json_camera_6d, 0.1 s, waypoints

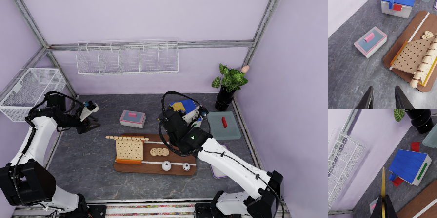R 81 19 732, 18 -46 87, 57 77 29, 5. L -324 66 808, 61 12 79, 54 66 -52, 30. Camera 881, -1 -64 -77
{"right": {"position": [0.081, 0.019, 0.732], "rotation": [0.801, -0.445, -0.400, 0.571, 0.770, 0.286], "gripper": 0.005}, "left": {"position": [-0.324, 0.066, 0.808], "rotation": [0.583, -0.739, -0.338, 0.542, 0.663, -0.516], "gripper": 0.030}}

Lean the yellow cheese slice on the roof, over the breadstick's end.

{"right": {"position": [0.056, 0.031, 0.701], "rotation": [0.587, -0.757, -0.286, 0.808, 0.567, 0.160], "gripper": 0.000}, "left": {"position": [-0.320, 0.065, 0.805], "rotation": [0.577, -0.738, -0.350, 0.531, 0.664, -0.526], "gripper": 0.032}}
